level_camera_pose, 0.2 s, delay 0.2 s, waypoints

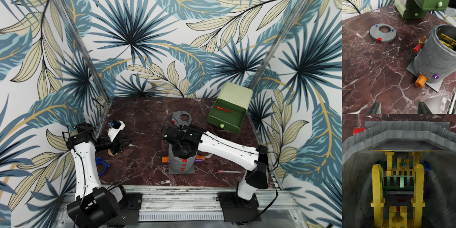R 72 699 299, -2 97 25, 100 1 4, 47. L -202 637 334, 73 50 46, 61 -19 -77, 39. Camera 890, 1 79 61, 100 -2 0
R518675325498597525600501504047 L450659333573550546561481423039

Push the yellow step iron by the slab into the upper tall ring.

R519675325499597524600501504002 L450659333573550547562481423040
